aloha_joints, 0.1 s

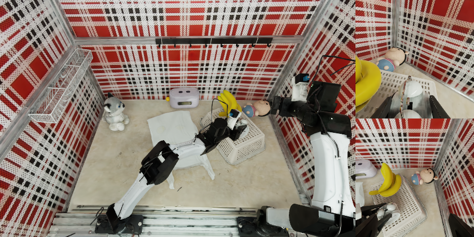R joints -13 78 98 -53 -7 -5, 374 -366 395, 83 -6 -55, -7 -100 1, 94. L joints -53 139 108 24 5 -9, 419 -258 192, 53 -84 -13, -82 -55 18, 52. Camera -104 40 893, 62 2 -78, 2 -100 -1
[-0.917, 2.434, 1.880, 0.423, 0.080, -0.163, 0.55, -0.227, 1.360, 1.706, -0.932, -0.119, -0.089, 0.99]

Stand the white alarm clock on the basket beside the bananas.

[-0.918, 2.437, 1.874, 0.421, 0.079, -0.165, 0.78, -0.227, 1.360, 1.706, -0.932, -0.119, -0.089, 1.00]
